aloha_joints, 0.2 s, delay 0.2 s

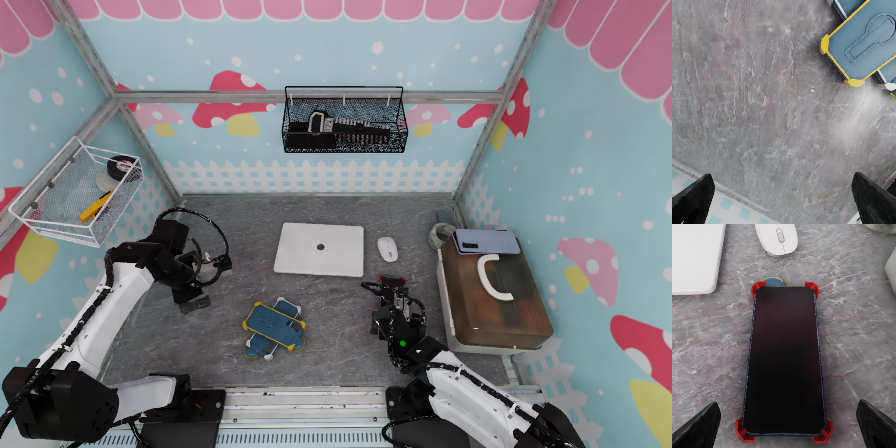R joints 37 44 11 -18 31 31, 216 -251 60, 73 -9 -68, -10 -99 2, 99. L joints -4 72 66 -69 4 62, 249 276 177, 23 -9 -97, -89 -41 -17, 100. Camera -115 -71 896, 63 -1 -78, -1 -100 1
[-0.071, 1.258, 1.147, -1.212, 0.074, 1.079, 1.00, 0.641, 0.774, 0.198, -0.322, 0.534, 0.544, 0.99]

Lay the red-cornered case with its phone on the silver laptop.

[-0.071, 1.258, 1.147, -1.212, 0.074, 1.079, 1.00, 0.653, 0.765, 0.186, -0.295, 0.564, 0.561, 1.00]
